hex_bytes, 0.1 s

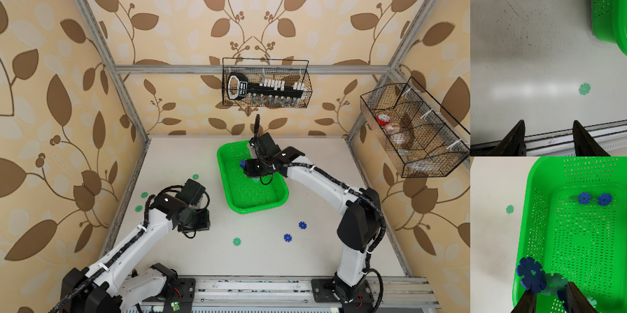R 53 691 499, -41 81 42, 90 29 31, 31. L -121 751 299, 24 96 17, 97 -25 4, 50. Camera 882, 0 77 64, 100 0 0

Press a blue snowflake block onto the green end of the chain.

8588358787967FB73CC947F67FC80380D80B803779
